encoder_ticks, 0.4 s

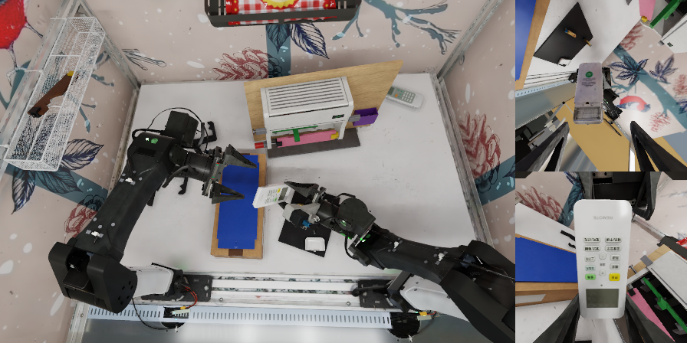R joints 46 80 18 56 -15 -40, 232 -5 160, 49 87 -10, 71 -33 62, 54. L joints -13 86 74 -69 67 -56, 233 89 248, -14 -91 -40, 66 -39 65, 81. Camera 0 5 853, 39 8 -92, 3 -100 -8
2569,2958,2251,2687,1882,1592,54,1896,3023,2896,1266,2807,1409,81

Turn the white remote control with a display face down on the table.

2568,2954,2268,2733,1887,1592,13,1897,3020,2893,1255,2816,1409,81
